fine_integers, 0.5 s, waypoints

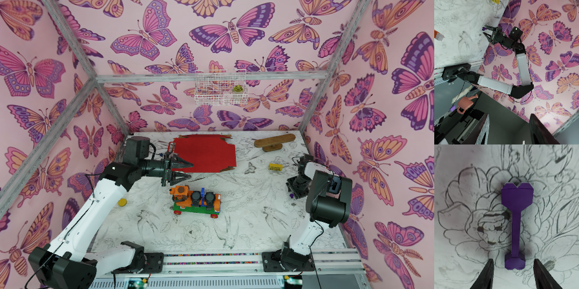R 288 -403 20, -1 1 -100, -95 -32 1, 43. L 237 75 342, 9 -95 -31, 48 -23 84, 45. Camera -107 -27 906, 63 0 -77, -1 -100 -1
28764,-40317,1996,-25509,18330,286,4342,23655,7507,34158,18165,5340,-2620,4503

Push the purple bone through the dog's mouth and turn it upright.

28586,-40285,1419,-25631,18184,301,4350,23653,7503,34229,18153,5300,-2606,4556
